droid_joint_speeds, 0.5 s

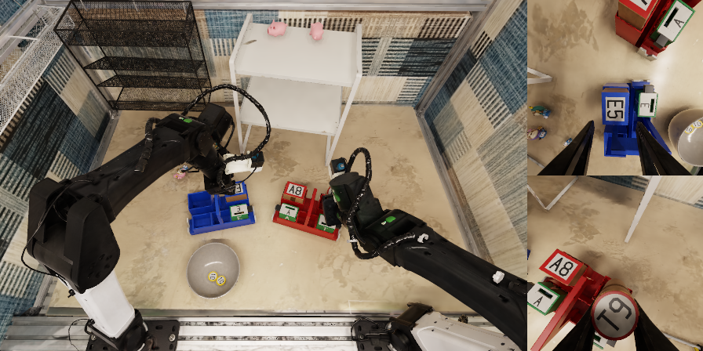R joints 32 72 39 -17 19 12, 307 -178 118, 68 4 -73, 18 -98 11, 43. L joints -27 109 91 -60 11 52, 349 97 124, 8 -26 -96, -98 -19 -3, 52. Camera -2 0 744, 52 1 -86, 0 -100 -1

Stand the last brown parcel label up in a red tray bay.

[0.05, -0.03, -0.03, -0.02, 0.03, 0.04, 0.66, 0.00, 0.00, 0.00, 0.00, 0.00, 0.00, 0.45]
